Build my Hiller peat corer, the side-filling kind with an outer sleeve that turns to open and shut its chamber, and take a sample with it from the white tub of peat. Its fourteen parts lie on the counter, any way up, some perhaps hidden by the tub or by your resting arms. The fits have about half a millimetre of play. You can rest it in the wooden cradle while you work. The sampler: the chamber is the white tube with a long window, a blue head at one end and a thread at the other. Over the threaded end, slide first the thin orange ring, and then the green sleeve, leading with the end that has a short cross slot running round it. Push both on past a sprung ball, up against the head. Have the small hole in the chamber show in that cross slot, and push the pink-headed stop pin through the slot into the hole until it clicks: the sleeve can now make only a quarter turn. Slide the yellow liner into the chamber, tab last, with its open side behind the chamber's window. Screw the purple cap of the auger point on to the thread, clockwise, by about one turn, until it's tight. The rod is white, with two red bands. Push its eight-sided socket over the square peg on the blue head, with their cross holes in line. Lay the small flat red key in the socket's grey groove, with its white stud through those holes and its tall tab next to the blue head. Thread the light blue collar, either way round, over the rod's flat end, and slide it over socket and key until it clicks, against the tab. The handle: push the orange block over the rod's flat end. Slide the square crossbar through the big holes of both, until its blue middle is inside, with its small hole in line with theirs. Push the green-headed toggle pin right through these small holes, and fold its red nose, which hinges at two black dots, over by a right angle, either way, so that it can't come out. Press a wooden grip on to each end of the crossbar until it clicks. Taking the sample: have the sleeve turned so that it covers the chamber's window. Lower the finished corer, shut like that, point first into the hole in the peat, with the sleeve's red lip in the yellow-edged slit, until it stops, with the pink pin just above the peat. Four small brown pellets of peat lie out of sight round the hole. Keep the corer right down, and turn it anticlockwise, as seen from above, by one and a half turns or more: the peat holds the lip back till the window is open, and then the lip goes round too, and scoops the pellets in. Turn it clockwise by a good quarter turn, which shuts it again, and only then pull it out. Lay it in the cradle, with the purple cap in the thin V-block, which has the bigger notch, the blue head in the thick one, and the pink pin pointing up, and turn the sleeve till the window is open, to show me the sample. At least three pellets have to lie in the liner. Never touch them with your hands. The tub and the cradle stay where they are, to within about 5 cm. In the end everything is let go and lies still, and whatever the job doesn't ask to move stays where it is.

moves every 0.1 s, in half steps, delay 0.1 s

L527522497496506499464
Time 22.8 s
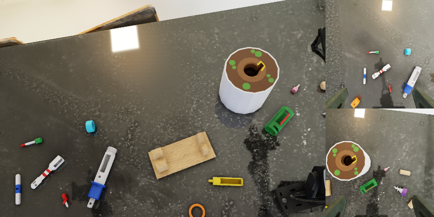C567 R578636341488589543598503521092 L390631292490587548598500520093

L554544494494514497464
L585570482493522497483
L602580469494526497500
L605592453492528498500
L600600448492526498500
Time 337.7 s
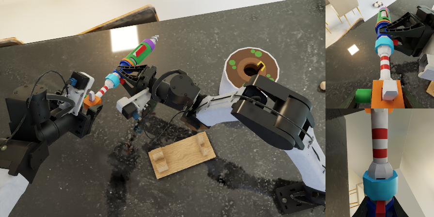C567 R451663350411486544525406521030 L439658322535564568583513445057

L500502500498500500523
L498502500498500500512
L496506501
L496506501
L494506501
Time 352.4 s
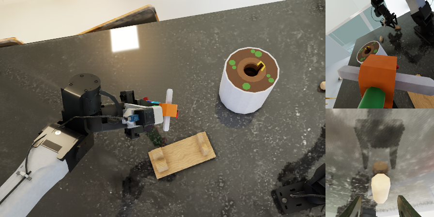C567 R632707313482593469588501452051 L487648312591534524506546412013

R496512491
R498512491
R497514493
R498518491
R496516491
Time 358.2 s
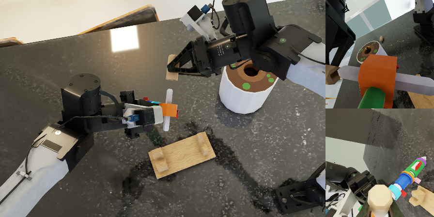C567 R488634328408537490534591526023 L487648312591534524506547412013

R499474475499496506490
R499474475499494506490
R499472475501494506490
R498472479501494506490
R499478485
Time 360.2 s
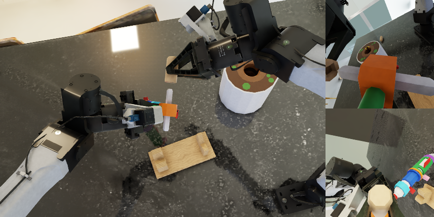C567 R488630324407535487531592525023 L487648312591534524506547412013

R500498492503504493490
R499498494507502497490
R499502494506502499490
R499504494
R500508498
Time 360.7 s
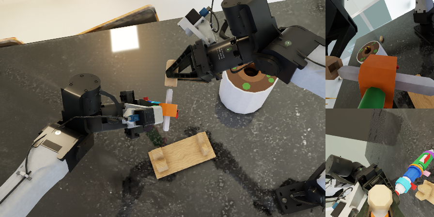C567 R488630322408537487533591525023 L487648312591534524506547412013

R500510502
R500514502
R500514502
R500514502
R502514500
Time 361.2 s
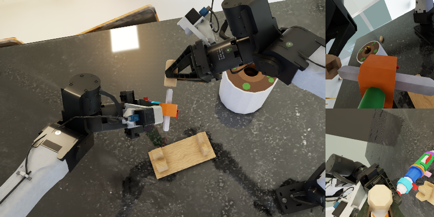C567 R487629322408537488533591526023 L487648312591534524506547412013

R502514500
R502512500
R500506500
hold
hold
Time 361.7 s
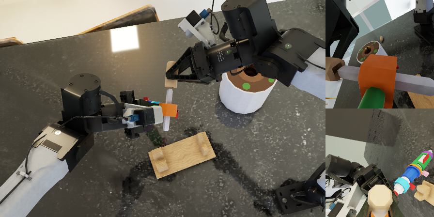C567 R488631322408538488534590525023 L487648312591534524506547412013

hold
R500502498
R498502498498500500490
R499502496
R499502494
R499502494
R499502494
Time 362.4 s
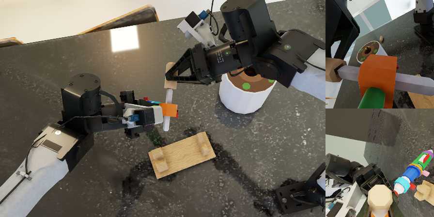C567 R487631321408538488534590526023 L487648312591534524506547412013

hold
hold
hold
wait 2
R500500498
R501502496
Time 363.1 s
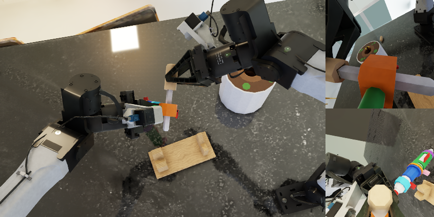C567 R487631321408538488534590526023 L487648312591534524506547412013

R499502496
R499504494
R497504493
R498506489
R498506487
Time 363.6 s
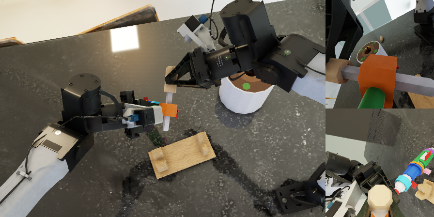C567 R487632319408538488534590525023 L487648312591534524506547412013

R498506487
R498506487
R498508487
R498506487
R498506487 L500500502
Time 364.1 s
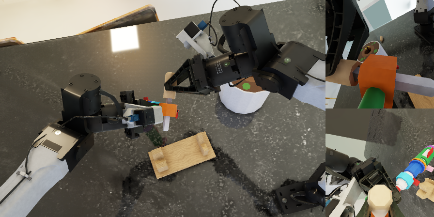C567 R486633316408538488534590526023 L487648312591534524506547412013

R498506487 L499498504500498500490
R497508483496498499490 L497496506502496500490
R498510479494496499490 L497496507
R497512475492494498490 L496494511
R495512475492492498490 L496494511502494500490
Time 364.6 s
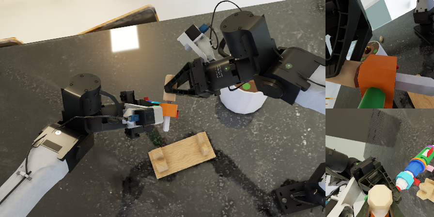C567 R486633315408538491535590526023 L487648312591534523506547412013

R495510475492490498490 L496494511504494501490
R494512468490488498490 L495492515504492501490
R496514467490486498490 L492490521506490499490
R496512467490486498490 L491486523506490499490
R497514461488484498490 L489486524506488499490
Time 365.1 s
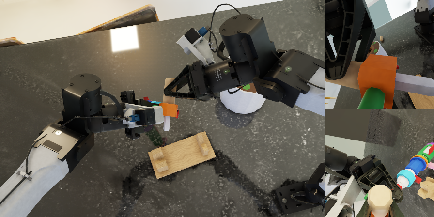C567 R486634314408538490535590525023 L488648312591534524506547412013

R495516462487484495490 L489486524506488499490
R495516462487484495490 L489486524506488499490
R495516462488484498490 L490486522506490499490
R496512469490486498490 L492488519504492499490
R497512475490488498490 L493490513502494500490
R498510479492490498490 L494494509
R497508485494492499490 L497496507502496500490
R498506491496494499490 L497498504500498500490
R497504495498496500490 L498500500498500500490
R498502500498498500490 L501502496
hold
hold
hold
R498504500
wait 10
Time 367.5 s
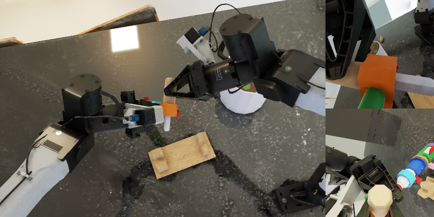C567 R486634314408538489535591525023 L488648312591534524506546412013

hold
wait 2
R500498500502500500523
R500498500502500500523
R500498500502500500519
R500498502
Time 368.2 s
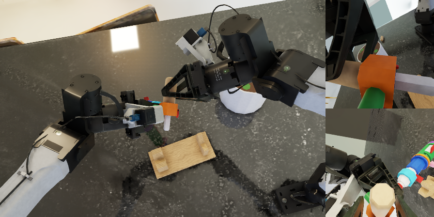C567 R486634313408538487534591524045 L488648313591533525507547412013

R499498504
R499498504
R523490509
R544482513502504498500
R574476529498512491500
R597462547494520489500
R620472572488536479500 L500496498
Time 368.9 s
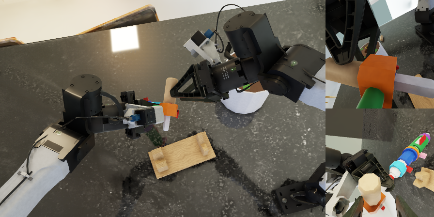C567 R493636314411544487542589515046 L487649313591534525507546411013

R627484582483544474500 L500496498
R622506593483550472500 L500496498
R616530606485556471500 L500496498
R613558610482558468500 L500496498
R617572608478560465500
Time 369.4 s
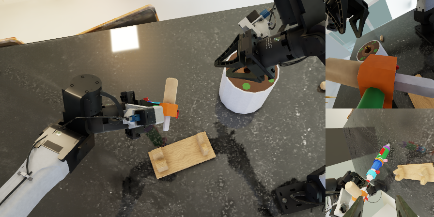C567 R518639332421561504560578482046 L487649312591534524507546412013

R623572601478562467500
R628572594478562467500
R637574582476564467500
R640578574476564467500
R647578561476564467500
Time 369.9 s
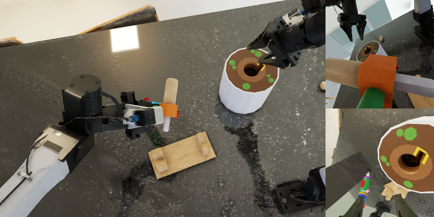C567 R542656351441579519561558446046 L488648312591534524506546412013

R653580552474564468500
R658584535472562468500
R661588523470562468500
R662588505468562467500
R662590493465562469500
